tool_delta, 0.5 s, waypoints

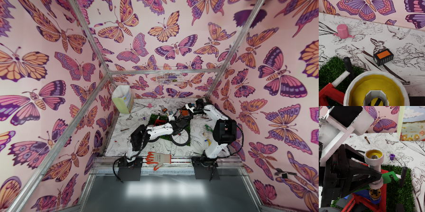R 182 649 449, -97 24 -1, -1 -1 100, 93. L 72 700 444, -26 37 89, 96 -2 28, 22. Camera 883, -1 77 64, 100 2 0

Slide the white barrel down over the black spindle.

R500500500500500500500 L470501512501501502478
